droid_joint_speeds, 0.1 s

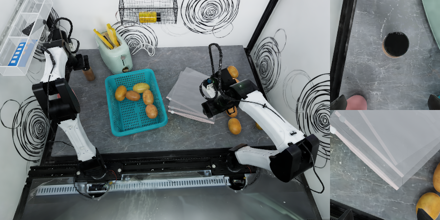R joints 22 65 59 -67 -1 0, 213 -209 168, 28 13 -95, 40 -92 0, 75. L joints 13 117 109 -57 0 2, 479 423 168, 41 9 -91, 20 -98 0, 91. Camera -198 27 901, 49 -3 -87, -5 -100 1

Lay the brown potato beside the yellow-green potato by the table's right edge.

[0.46, 0.36, 0.22, 0.21, 0.09, 0.04, 0.16, 0.00, 0.00, 0.00, 0.00, 0.00, 0.00, 0.00]
